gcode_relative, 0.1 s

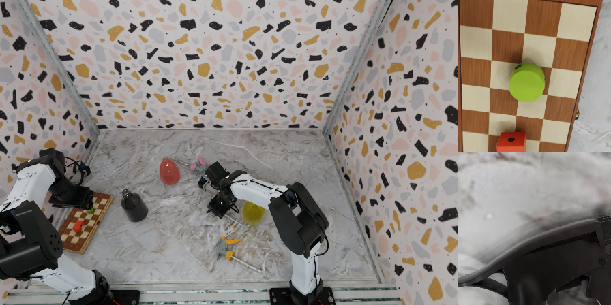R 305 -43 32, 16 20 -97, 79 -62 0, 53. L 278 434 109, 7 4 -100, -9 -100 -5, 59. Camera -129 -60 874, 65 -2 -76, -2 -100 1

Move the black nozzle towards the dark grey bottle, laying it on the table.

T1 G91 G1 X-3.1 Y-2.7 Z-4.5 A-0.5 B0.6 C0.0 S51.9
T2 G91 G1 X18.5 Y-17.3 Z10.0 A0.2 B-2.0 C-1.3 S60.2
